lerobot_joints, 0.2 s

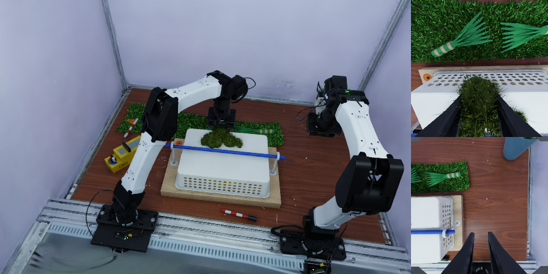R joints 2 74 76 -66 0 2, 292 -294 225, 43 0 -90, 0 -100 0, 26. L joints -39 126 119 -76 -7 -39, 361 33 132, 18 0 -98, 1 -100 0, 54. Camera -440 -13 882, 70 9 -71, 15 -99 1
{"right_j1.pos": 2.1, "right_j2.pos": 74.1, "right_j3.pos": 76.0, "right_j4.pos": -66.1, "right_j5.pos": 0.1, "right_j6.pos": 2.0, "right_grip.pos": 28, "left_j1.pos": -39.5, "left_j2.pos": 125.8, "left_j3.pos": 118.7, "left_j4.pos": -75.9, "left_j5.pos": -6.6, "left_j6.pos": -39.4, "left_grip.pos": 58}

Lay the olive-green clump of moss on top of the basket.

{"right_j1.pos": 2.1, "right_j2.pos": 74.1, "right_j3.pos": 76.0, "right_j4.pos": -66.1, "right_j5.pos": 0.1, "right_j6.pos": 2.0, "right_grip.pos": 28, "left_j1.pos": -39.5, "left_j2.pos": 125.8, "left_j3.pos": 118.9, "left_j4.pos": -75.9, "left_j5.pos": -6.2, "left_j6.pos": -39.4, "left_grip.pos": 78}
